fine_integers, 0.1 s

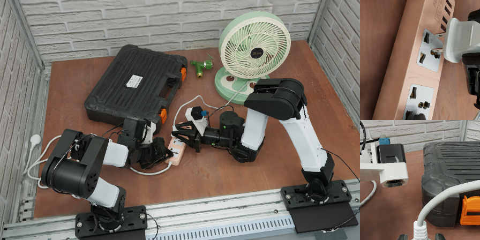R 256 81 78, 41 91 -10, 91 -42 -3, 21. L 192 114 42, 29 -71 -64, -8 -68 73, 0. Camera -449 174 993, 63 -9 -77, -14 -99 0
25583,8081,7754,-16157,-10044,-14318,2099,19199,11421,4208,22912,553,3843,0

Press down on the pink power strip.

25291,7916,7192,-16349,-10060,-13964,0,17634,12710,2025,23762,1169,2884,0
